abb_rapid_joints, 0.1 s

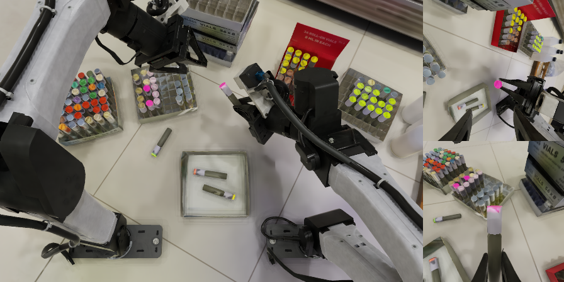R joints 15 61 29 -8 -29 -20, 268 -57 140, 52 65 -55, 77 -64 -3, 13. L joints -12 100 96 -79 40 -7, 312 40 227, -3 -64 -77, -12 -76 64, 45. Camera 4 1 710, 31 1 -95, 0 -100 -1
T_ROB_R: MoveAbsJ [15.0,60.6,29.0,-8.3,-29.2,-20.1], vmax, fine, tool0;
T_ROB_R: g_MoveTo 12.9;
T_ROB_L: MoveAbsJ [-11.6,100.0,95.8,-78.5,40.0,-6.8], vmax, fine, tool0;
T_ROB_L: g_MoveTo 45.2;

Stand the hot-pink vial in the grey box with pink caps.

T_ROB_R: MoveAbsJ [14.9,58.5,28.5,-6.6,-33.5,-21.6], vmax, fine, tool0;
T_ROB_R: g_MoveTo 6.9;
T_ROB_L: MoveAbsJ [-13.6,99.4,93.1,-75.8,42.6,-9.9], vmax, fine, tool0;
T_ROB_L: g_MoveTo 43.7;
